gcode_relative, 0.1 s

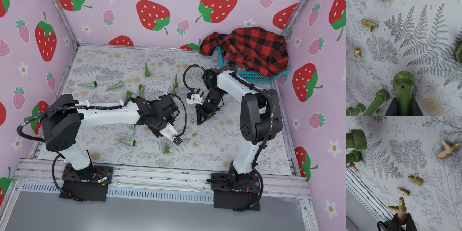R 230 -149 94, -36 29 -89, 59 -67 -46, 8. L 198 -15 77, 21 -33 -92, -65 65 -38, 15. Camera -186 -38 876, 49 1 -87, 6 -100 2

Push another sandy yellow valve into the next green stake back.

T1 G91 G1 X-8.2 Y4.3 Z0.8 A1.8 B2.6 C-1.1 S0.0
T2 G91 G1 X0.2 Y-0.4 Z0.1 A-0.3 B-0.3 C-0.5 S0.0
